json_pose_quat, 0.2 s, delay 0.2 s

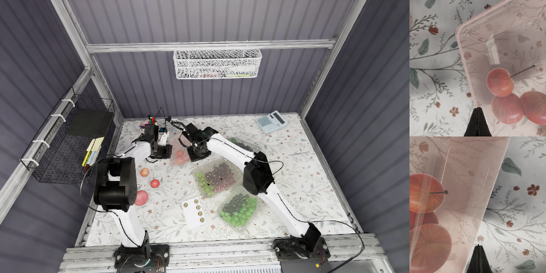R 418 91 52, 25 17 -95, 34 -94 -8, 0. L 433 233 72, 43 -29 -86, -21 -95 21, 0. Camera -127 64 870, 64 -2 -77, -4 -100 -1
{"right": {"position": [0.418, 0.091, 0.052], "rotation": [0.063, -0.974, -0.168, -0.140], "gripper": 0.000}, "left": {"position": [0.433, 0.233, 0.072], "rotation": [0.131, 0.960, -0.078, 0.235], "gripper": 0.000}}

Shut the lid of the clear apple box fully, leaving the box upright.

{"right": {"position": [0.419, 0.083, 0.051], "rotation": [0.066, -0.974, -0.168, -0.140]}, "left": {"position": [0.434, 0.233, 0.074], "rotation": [0.130, 0.960, -0.080, 0.236]}}
